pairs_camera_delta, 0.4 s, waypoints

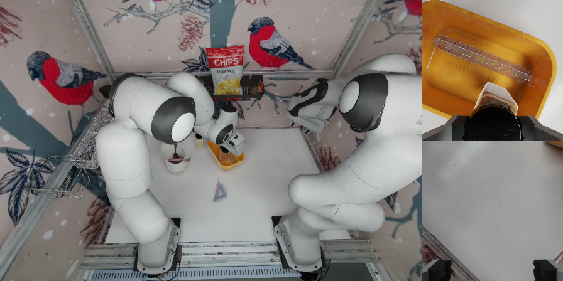R 482 -67 956, 0 65 76, -71 -53 46, 73. L 76 47 964, 0 66 75, 73 51 -45, 41. Camera 894, -1 -65 -76

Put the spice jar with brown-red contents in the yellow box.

R: grip=+1 | L: position x=+1 y=+13 z=+16 rotation rx=-0.1 ry=+0.2 rz=-0.2 grip=-6
